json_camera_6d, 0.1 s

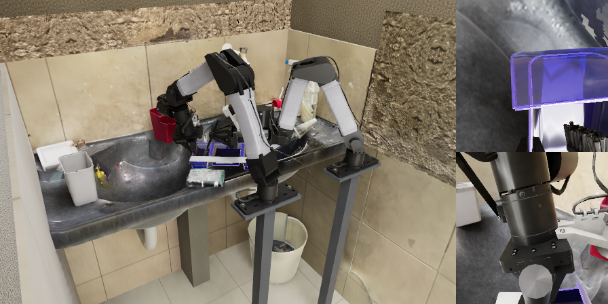R -53 -61 1227, -100 0 10, 9 -48 87, 8. L -127 -6 1289, 18 75 64, 98 -7 -20, 2. Camera 663, 0 -87 -49
{"right": {"position": [-0.053, -0.061, 1.227], "rotation": [-0.044, -0.875, -0.482, 0.086, -0.484, 0.871], "gripper": 0.008}, "left": {"position": [-0.127, -0.006, 1.289], "rotation": [0.107, -0.660, 0.743, 0.977, -0.068, -0.201], "gripper": 0.002}}

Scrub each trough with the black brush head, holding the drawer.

{"right": {"position": [-0.058, -0.040, 1.211], "rotation": [-0.060, -0.873, -0.484, 0.031, -0.487, 0.873], "gripper": 0.000}, "left": {"position": [-0.127, -0.006, 1.289], "rotation": [0.107, -0.660, 0.743, 0.977, -0.067, -0.200], "gripper": 0.000}}
